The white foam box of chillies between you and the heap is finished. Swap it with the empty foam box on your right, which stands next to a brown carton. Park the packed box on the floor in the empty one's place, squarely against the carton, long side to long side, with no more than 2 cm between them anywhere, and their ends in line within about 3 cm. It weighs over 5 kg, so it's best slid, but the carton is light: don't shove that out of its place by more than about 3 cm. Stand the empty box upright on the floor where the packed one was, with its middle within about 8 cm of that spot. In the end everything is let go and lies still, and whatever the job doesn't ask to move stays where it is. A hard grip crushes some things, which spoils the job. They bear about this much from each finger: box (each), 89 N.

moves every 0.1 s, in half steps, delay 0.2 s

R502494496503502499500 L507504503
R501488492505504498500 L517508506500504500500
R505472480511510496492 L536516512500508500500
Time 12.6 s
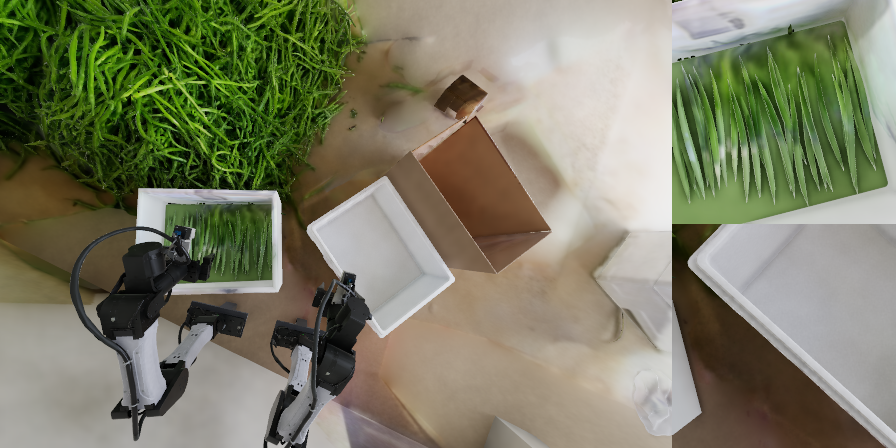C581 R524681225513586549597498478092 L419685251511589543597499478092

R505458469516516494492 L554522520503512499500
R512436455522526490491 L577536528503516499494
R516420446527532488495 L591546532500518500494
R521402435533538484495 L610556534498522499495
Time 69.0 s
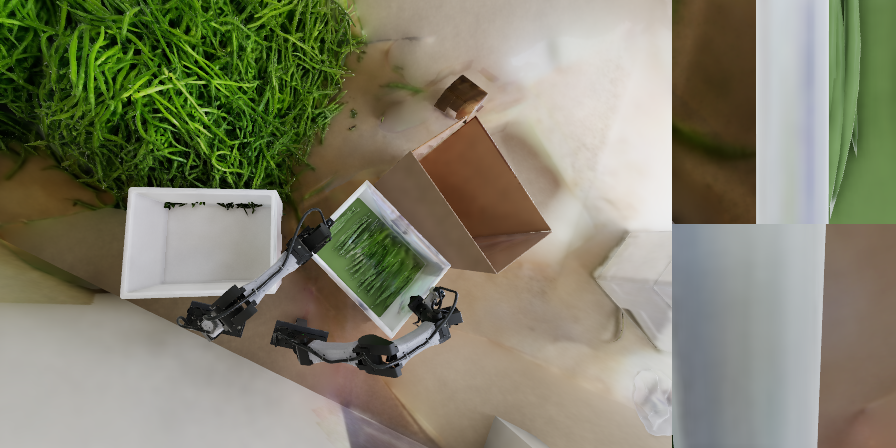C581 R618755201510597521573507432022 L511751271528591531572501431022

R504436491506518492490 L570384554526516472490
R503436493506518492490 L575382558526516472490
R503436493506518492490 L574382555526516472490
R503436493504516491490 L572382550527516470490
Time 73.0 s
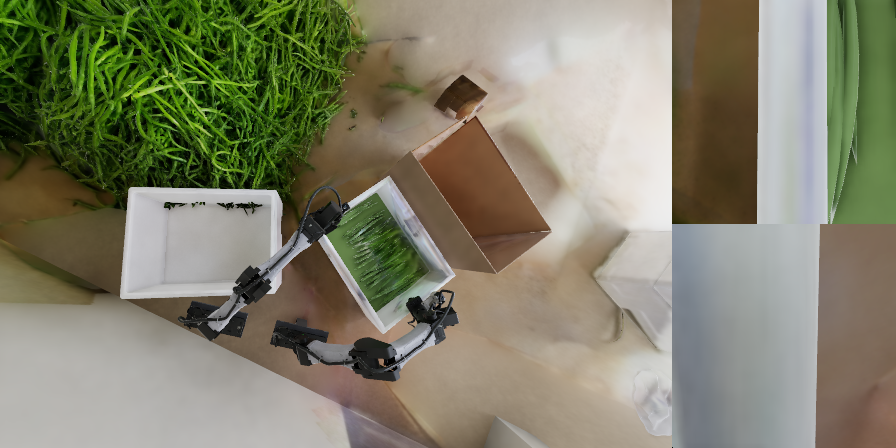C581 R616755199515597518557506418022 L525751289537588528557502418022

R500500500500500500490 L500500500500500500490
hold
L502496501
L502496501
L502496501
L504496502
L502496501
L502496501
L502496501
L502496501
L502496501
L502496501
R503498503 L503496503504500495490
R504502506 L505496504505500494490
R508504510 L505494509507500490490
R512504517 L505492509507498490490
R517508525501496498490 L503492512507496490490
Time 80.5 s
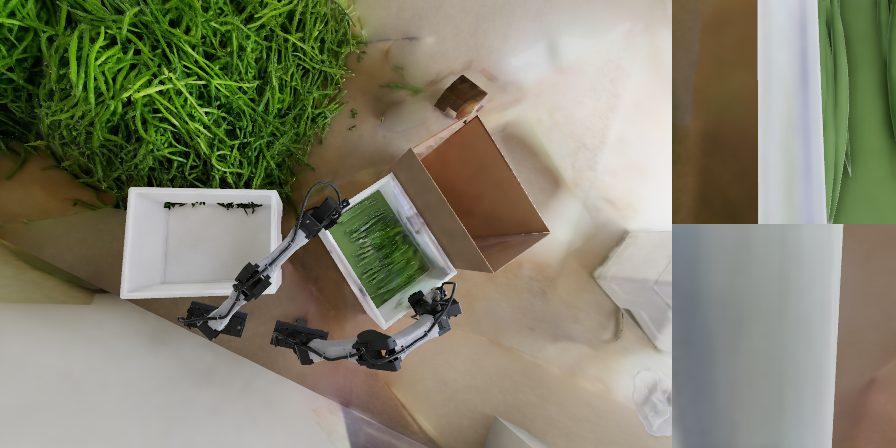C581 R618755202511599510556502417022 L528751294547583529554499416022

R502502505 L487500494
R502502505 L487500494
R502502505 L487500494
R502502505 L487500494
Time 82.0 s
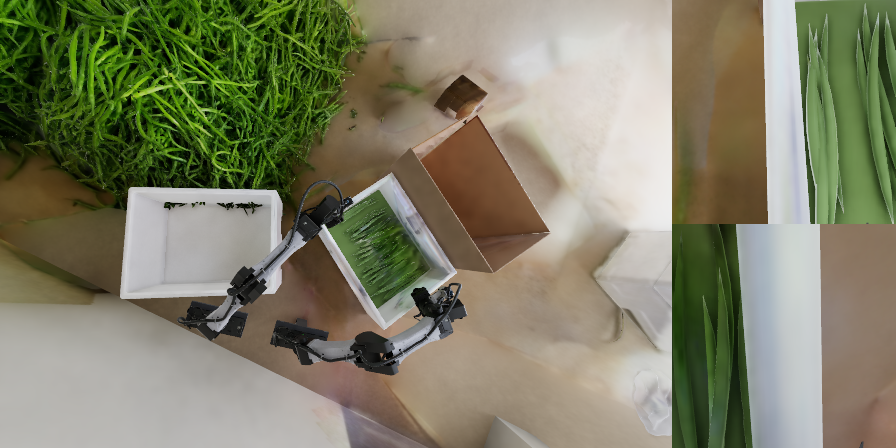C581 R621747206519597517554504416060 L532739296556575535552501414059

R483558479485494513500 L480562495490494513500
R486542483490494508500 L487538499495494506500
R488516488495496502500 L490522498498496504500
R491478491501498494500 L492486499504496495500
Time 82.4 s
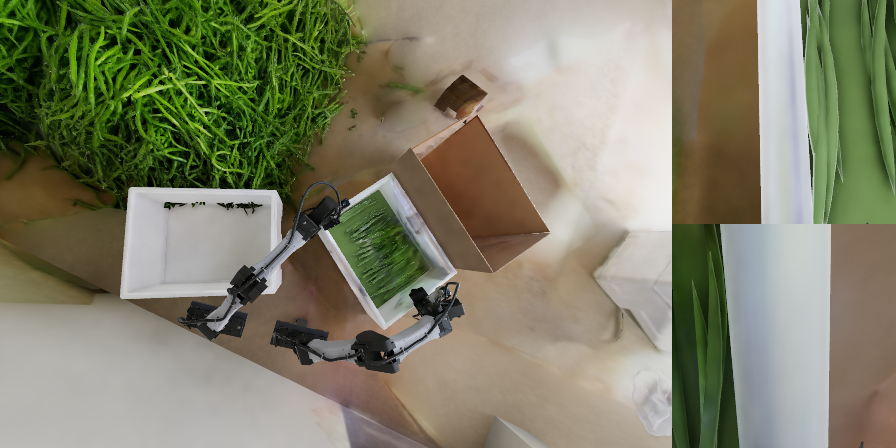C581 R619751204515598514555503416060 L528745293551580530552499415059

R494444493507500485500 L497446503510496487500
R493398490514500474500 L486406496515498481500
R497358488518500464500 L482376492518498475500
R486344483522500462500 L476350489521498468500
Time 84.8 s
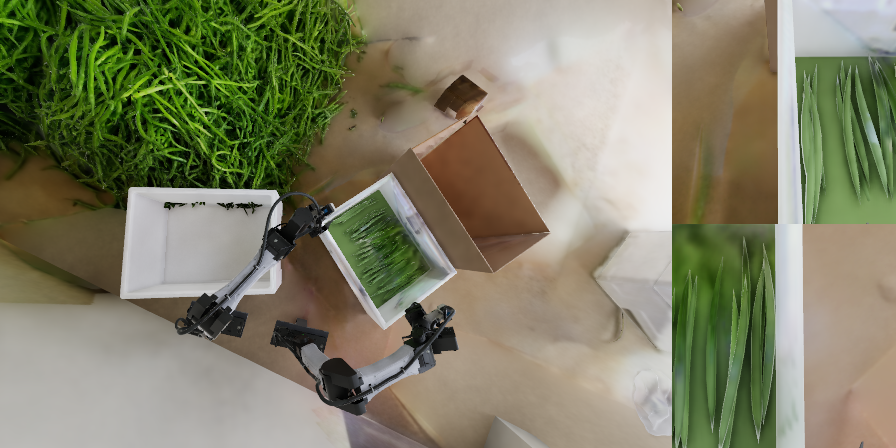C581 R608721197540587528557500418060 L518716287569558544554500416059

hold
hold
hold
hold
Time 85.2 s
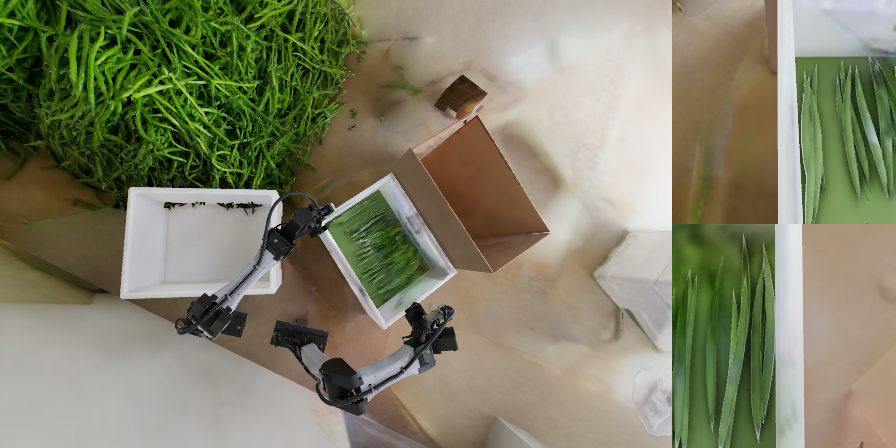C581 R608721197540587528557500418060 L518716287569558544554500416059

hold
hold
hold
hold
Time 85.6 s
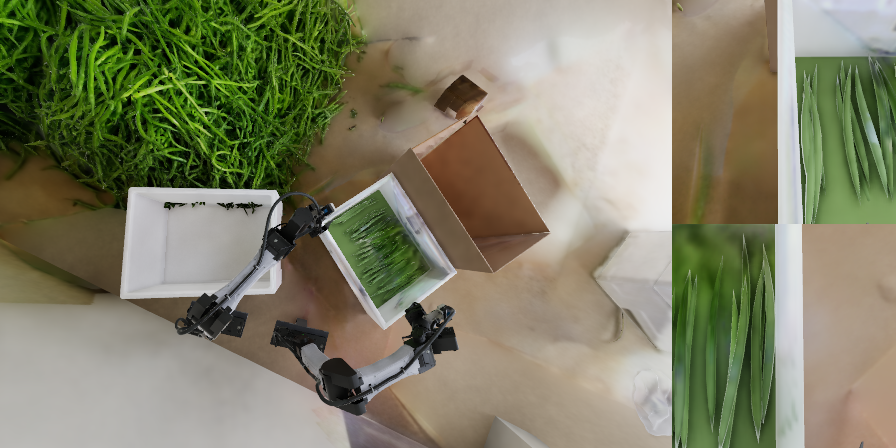C581 R608721197540587528557500418060 L518716287569558544554500416060

done
